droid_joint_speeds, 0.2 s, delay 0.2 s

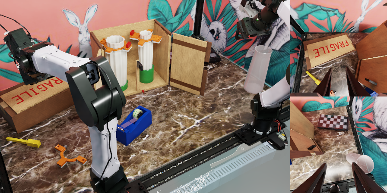R joints -23 57 74 -71 -8 -10, 223 -372 273, 59 -11 -80, -18 -98 0, 63. L joints 16 87 78 -36 25 10, 421 345 234, 72 -23 -65, -16 -97 17, 35. Camera -474 480 797, 67 -40 -62, -51 -86 0

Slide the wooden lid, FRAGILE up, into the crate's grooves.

[0.00, 0.00, 0.00, 0.00, 0.00, 0.00, 0.35, -0.11, 0.49, 0.30, 0.20, -0.36, -0.27, 0.66]
